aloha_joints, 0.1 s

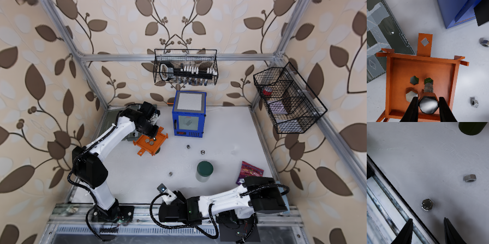R joints 95 84 42 -17 33 39, 59 31 79, 49 50 -71, 73 -69 1, 40. L joints -27 103 97 -66 -2 -3, 368 127 176, 30 -12 -95, -40 -92 -1, 26. Camera -127 -61 895, 63 2 -78, 1 -100 -2
[-0.475, 1.796, 1.700, -1.156, -0.028, -0.052, 0.28, 1.663, 1.460, 0.740, -0.292, 0.567, 0.674, 0.42]

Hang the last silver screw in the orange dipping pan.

[-0.471, 1.804, 1.700, -1.153, -0.024, -0.049, 0.00, 1.636, 1.530, 0.732, -0.205, 0.548, 0.654, 0.42]
